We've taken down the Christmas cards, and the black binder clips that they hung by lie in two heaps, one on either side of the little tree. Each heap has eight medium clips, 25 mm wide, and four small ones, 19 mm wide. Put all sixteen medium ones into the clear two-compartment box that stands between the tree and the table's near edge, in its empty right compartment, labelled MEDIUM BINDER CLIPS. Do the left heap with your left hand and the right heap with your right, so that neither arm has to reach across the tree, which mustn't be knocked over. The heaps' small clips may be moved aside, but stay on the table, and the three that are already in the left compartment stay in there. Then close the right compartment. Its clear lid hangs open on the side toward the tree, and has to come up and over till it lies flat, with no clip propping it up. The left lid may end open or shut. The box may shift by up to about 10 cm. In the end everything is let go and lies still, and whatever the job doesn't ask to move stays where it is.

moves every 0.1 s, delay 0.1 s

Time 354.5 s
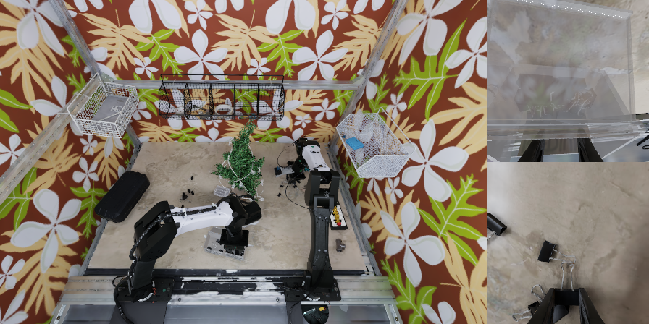C550 R558719398477597496481499598024 L493711309501596472599496490028

R497448458 L471456505504518497500
R497453455 L461470502504523499500
R498460460 L457482501504525500500
R497469464503502501490 L455492501503526500500
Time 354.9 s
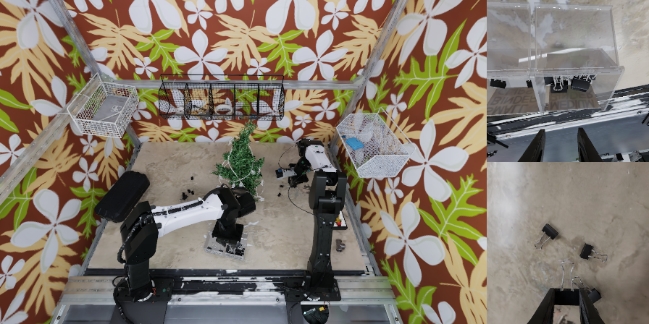C550 R558710386477597493481503598024 L486699311501597474597493477028

R496474464503502501490 L455495501504527500500
R495475464504503500490 L457495503504527499500
R494475464505504499490 L459495504505527498500
R491475465505505499490 L460496507505527497500
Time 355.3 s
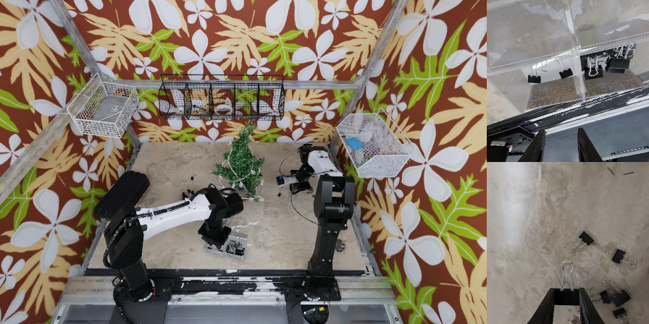C550 R557707374478597492481504598024 L473699310494597476589495455028

R489476466504506498490 L460497510505528497500
R487478466504506498490 L462498514505528497500
R487480464503507497490 L463499517505528497500
R486482463503508497490 L465500520504528497500
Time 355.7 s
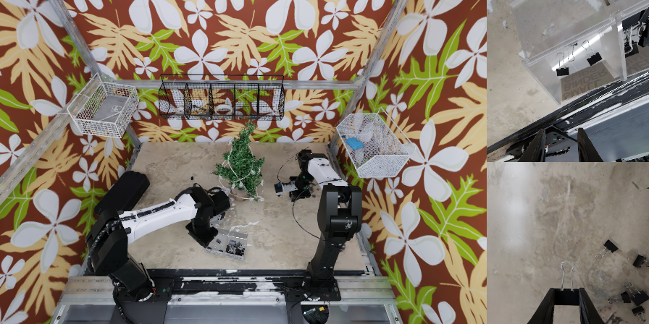C550 R554704363481598495483502599024 L460699313491598481576495436028

R486482464503508497490 L467501523505529497500
R486484464503508498490 L472501527505529496500
R486485464503508498490 L475502530505530496500
R485486463502509498490 L478502533505530495500
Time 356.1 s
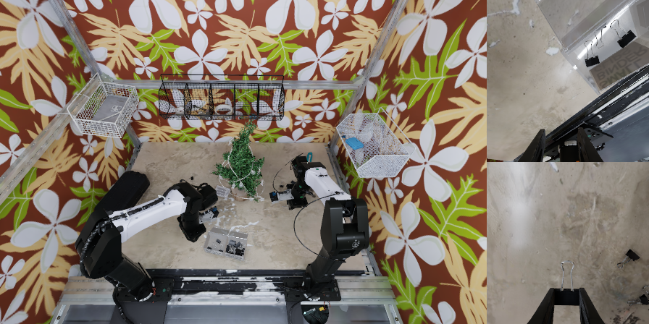C550 R550702352486599497487501599024 L450699320488598485560495420028

R484486464502509498490 L479503534505530495500
R483487464502509497490 L481504535505530495500
R483488464501510497490 L482505536504530496500
R482489464501510497490 L485505538504530496500
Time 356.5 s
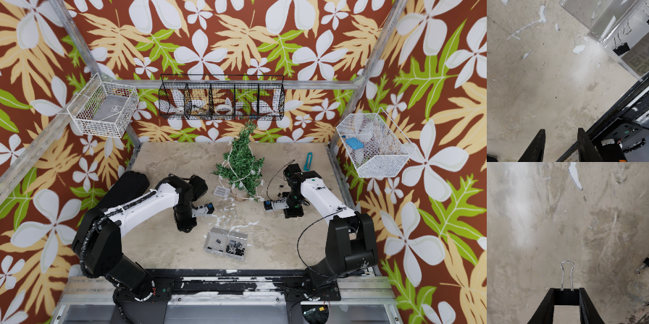C550 R544701342490599499490500600024 L442700329489599490538495408028

R481490464500510498490 L487506541504529496500
R480491464500511498490 L490505544504529495500
R480491465499511497490 L491504545504529495500
R479492466499512497490 L493504544504529495500
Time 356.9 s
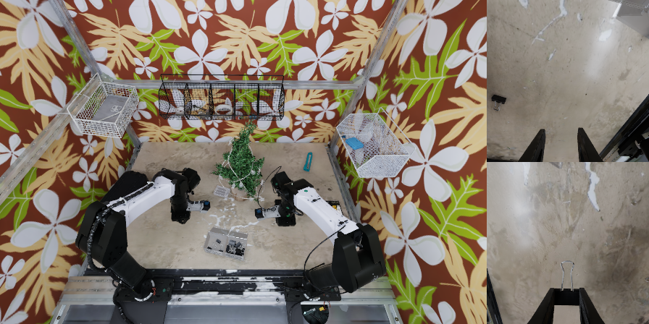C550 R536700333494600501494498600024 L436702340490599494515495401028

R479492468499512497490 L494504544504529495500
R478492469499512497490 L496504544504529495500
R478492472499513497490 L497504544503529495500
R476492476499513497490 L499504543503528495500
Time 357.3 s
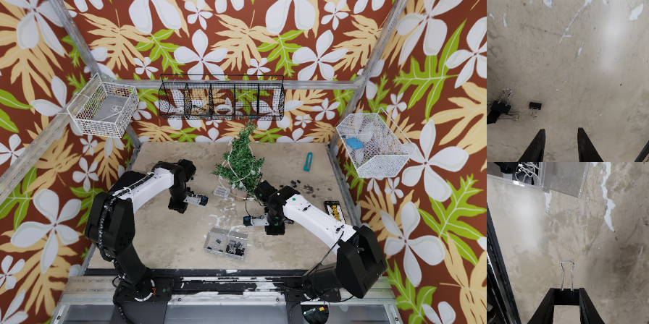C550 R527699325498600501497498600024 L434704353492600497490496401028

R474491480499513497490 L500505542502528494500
R471491484499512497490 L501509539502528494500
R471490485500512497490 L502513537501528494500
R471490486499512497490 L502514529501524494500
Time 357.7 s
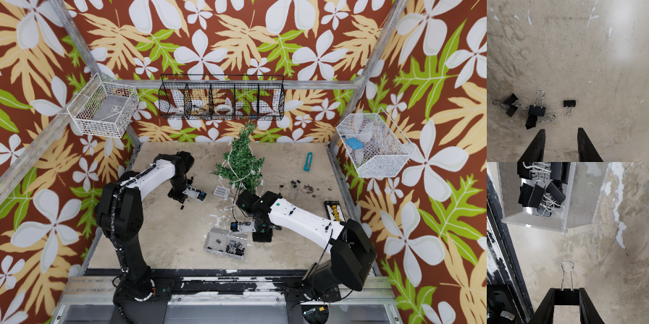C550 R516699319502600501503499600024 L432706365495600499466497406028

R472490487499512497490 L503512523501520494500
R484490490499510498490 L504506514501514495500
R487493490499509498490 L505502510502509496500
R489495490499509498490 L505500508502505496500
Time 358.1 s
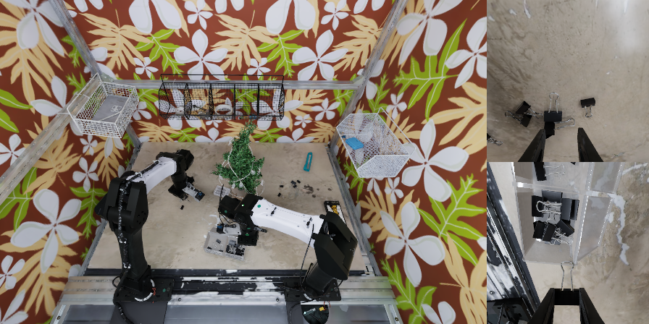C550 R506700317506600500509499600024 L432710371496600499451497413028

R486496490499508498490 L504501506501503496500
R491495492500506499490 L504501505501502496500
R494493494500506500490 L504501505501502496500
R494492495500505500490 L503501505501501497500
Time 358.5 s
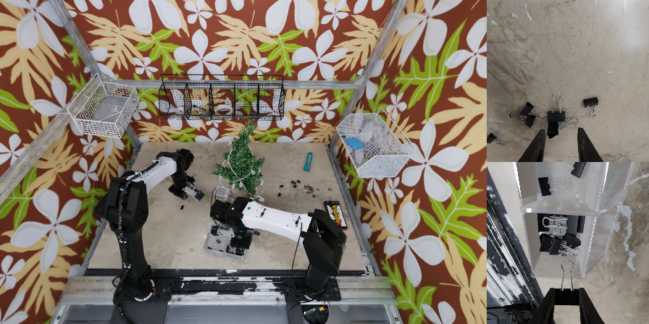C550 R501702315509600499513500599024 L432710371498600499448498415028

R493493495500505500490 L502501504
R494494494499504500490 L501500502
R495494494499504500490
R495493495499504500490
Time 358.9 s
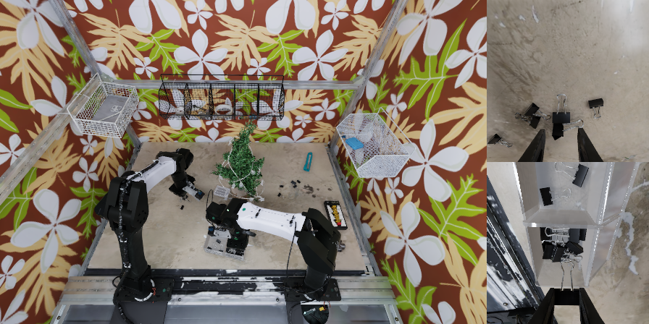C550 R498703314510600499515499599024 L433710373500600500447500415028

R494492494500504500490
R497492494499504500490
R500491495499503500490
R502490496499503501490
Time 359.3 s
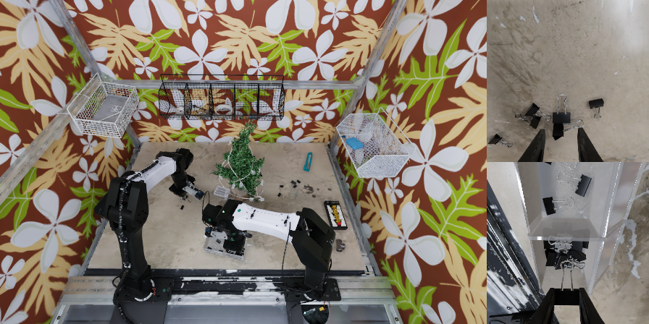C550 R496704314510599499516499599024 L433710373500600500447500415028

R503489496
R503489496
R503489496
R503490497
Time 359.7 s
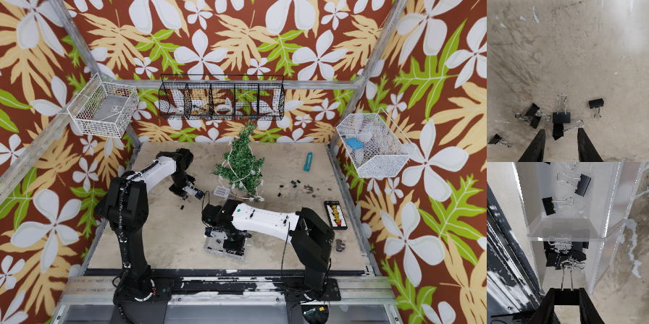C550 R496704313511599499517499599024 L433710373500600500447500415028

R502490498
R501492498
R499494499
R499498499
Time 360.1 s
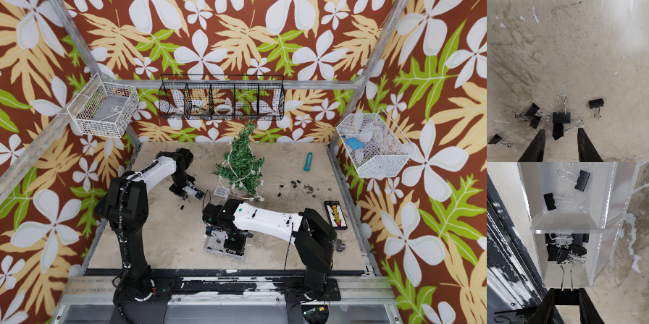C550 R497702313511599499518499598024 L433710373500600500447500415028

hold
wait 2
R501509500 L501510500
R501516500501499500490 L502518501
R502517500 L502519501
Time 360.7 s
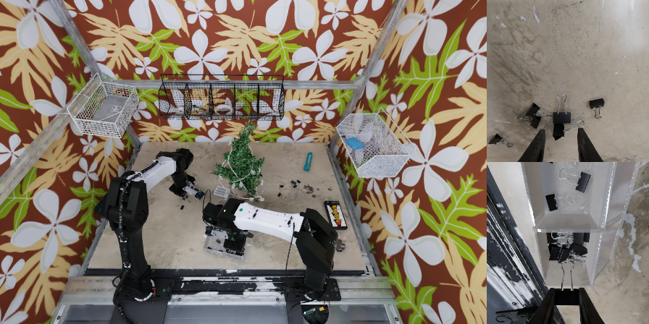C550 R496702313510599498519500598024 L433710373500600500447501415028

R502519500 L502521500
R501519501501498500490 L502521500
R501520501 L501521499
R501517501 L501518499
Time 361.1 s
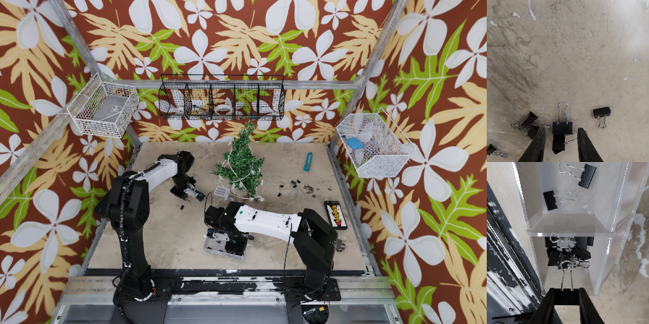C550 R497706312510599498519500598024 L433715373500600501447501415028

R501516502 L501515499
R502516501 L501514500
R503517501500497499490 L501514499
R504517500500497499490 L501515497
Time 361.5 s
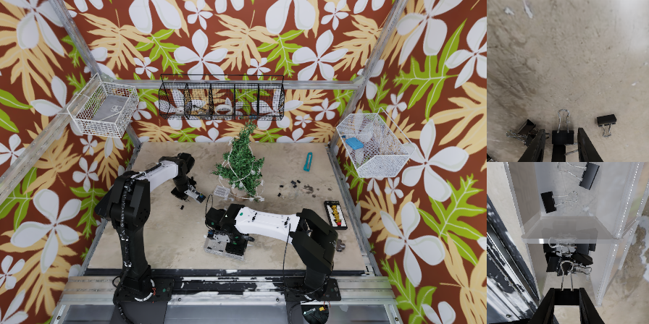C550 R498709312509600499519500598024 L433717373501600501447501415028

R503517501500497499490 L501514497
R503514501 L501512497
R502511501 L501510498
R502510501 L501508497
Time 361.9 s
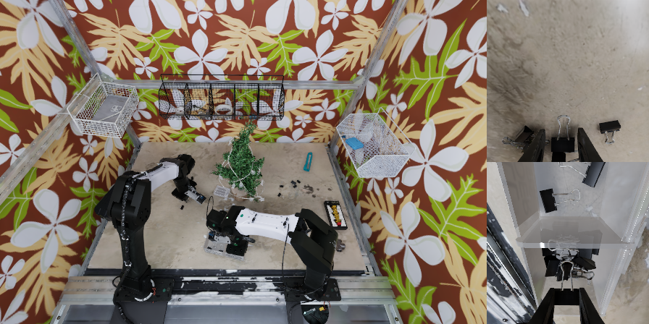C550 R498711312509600499517500598024 L433719373501600501447501415028

R503510500 L501508497
R503510500 L500508496
R503510500 L500507497
R503508501 L501504498
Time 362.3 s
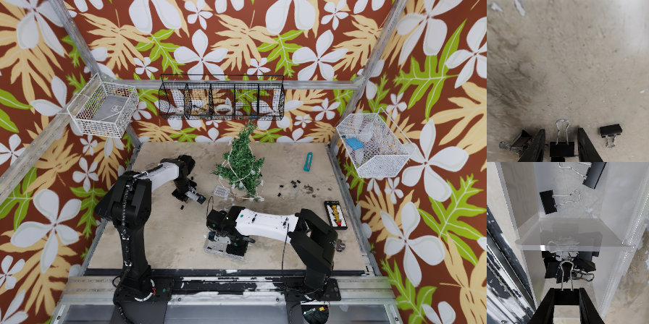C550 R498711312509600499517500599024 L433721373501600501447501415028

R502506501 L501502499
R501504500 L501502499
R501502500 L500502499
L500502499
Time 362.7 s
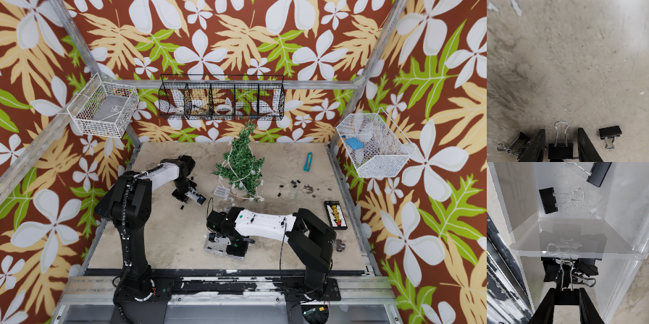C550 R498713312510600498516500599024 L433721373500600500448501415028

L500502499
L500502499
L500502499
L500502499
L500502499
L500502499
L499502499
L499502500
R500500500500500500514 L499502499500499500479
R500500500500500500506 L500502499500499500479
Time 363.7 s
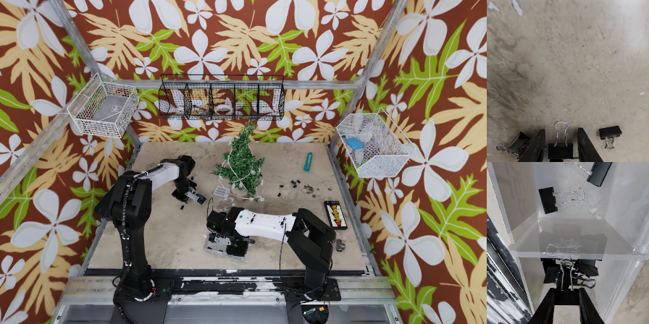C550 R498713312510600498515500599025 L433721372500600500448500415022

L502502502500499499490
L503502504
L503501504
L504501504
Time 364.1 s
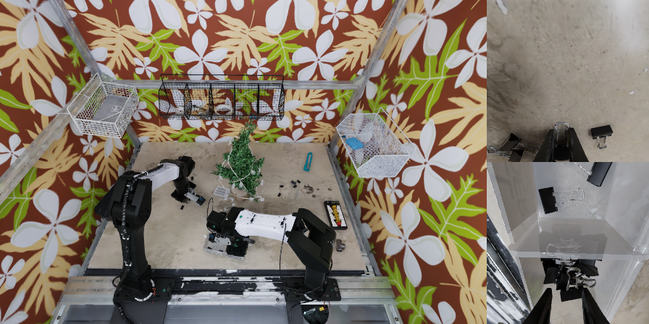C550 R498713312510600498515500599030 L432721371499600498448498414011

L504501504
R495491500 L503492503
R489482501 L502482501
R492464501500503500500 L505467495502499497490
R497450501501507501500 L507451488501497496490
R517458498500511500500 L513448479501495495490
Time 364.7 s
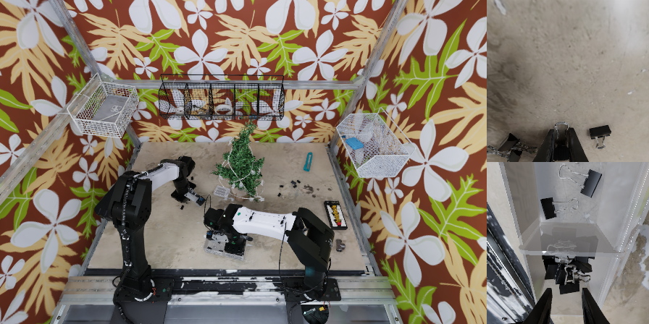C550 R496708313510600499516500599030 L432720370498600497449496414011

R532469496500515500500 L519449474502495494490
R541479495500518500500 L524457470502495493490
R544487496500519500500 L523467464500494494490
R541491497500519501511 L523473464499493494490
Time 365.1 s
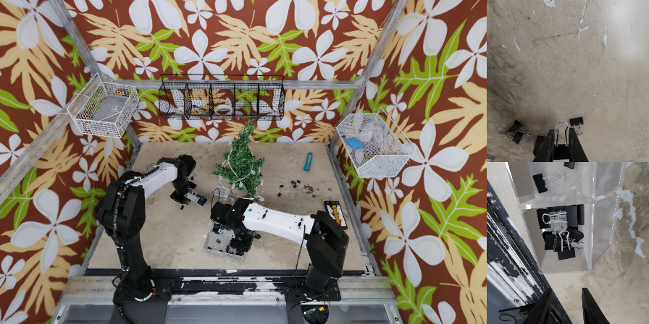C550 R504700313510600498529499596030 L437711363501600497452498412011

R538493498500519502511 L523475465500493493490
R537493500501519503508 L524475466501493493490
R536494501501518503500 L525475467501492493490
R535494503501518503500 L526474468501492492490
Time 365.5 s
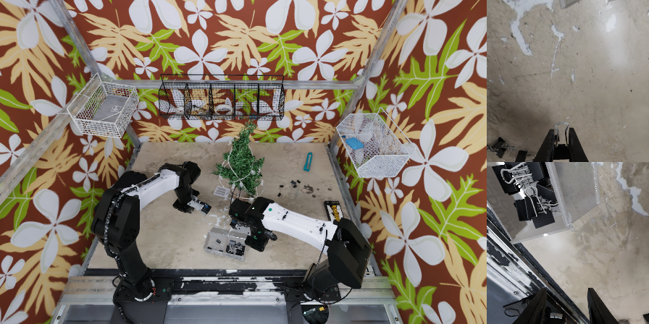C550 R518700313510599497546498589041 L443708351503600494457496410011

R534495505500518503500 L525475468501492492490
R533496508500518502500 L525475468501492492490
R533497510500517502500 L526475468501492492490
R530497514500516502500 L528475470501492492490
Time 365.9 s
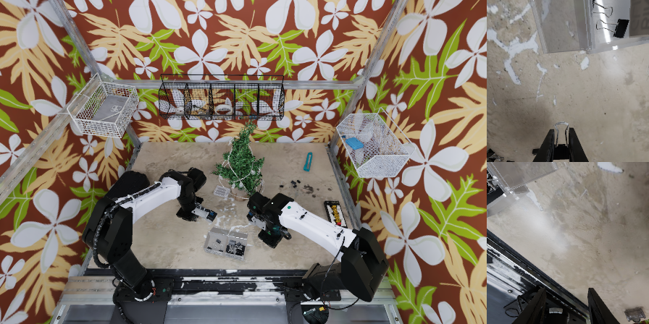C550 R530700316508600496564498577041 L450705340507600494461497408011

R528497517501515503500 L529475471501491492490
R525497521501514503500 L531476473500491492490
R524498523502513503500 L532478474500491491490
R519499528502513503500 L534480477500491491490
